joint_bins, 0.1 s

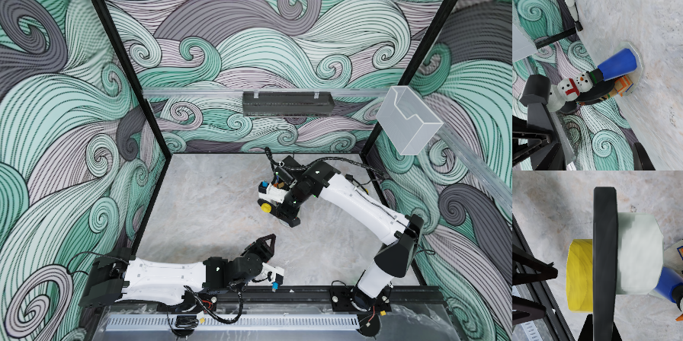R joints 46 98 101 -78 -14 -16, 223 -17 220, 1 35 -94, 89 -42 -15, 8. L joints -82 61 26 9 -44 92, 152 23 163, 77 -55 -31, -3 46 -89, 56. Camera -138 68 869, 66 -1 -75, 0 -100 0

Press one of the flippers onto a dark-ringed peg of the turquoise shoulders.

129 129 126 131 128 129 0 129 130 128 131 128 129 143
